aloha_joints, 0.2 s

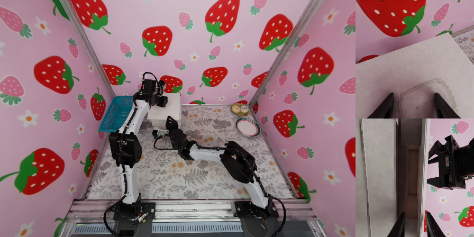R joints 56 129 87 44 41 -94, 433 135 203, 97 25 1, -2 4 100, 29. L joints -10 123 122 -42 11 11, 572 182 235, 69 -31 -66, -42 -91 -1, 56. Camera -51 89 798, 64 -1 -77, -1 -100 0
[-0.166, 2.143, 2.138, -0.730, 0.193, 0.190, 0.59, 0.981, 2.250, 1.511, 0.762, 0.715, -1.636, 0.30]

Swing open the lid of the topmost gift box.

[-0.166, 2.145, 2.133, -0.759, 0.190, 0.192, 0.60, 0.984, 2.203, 1.484, 0.761, 0.725, -1.621, 0.31]
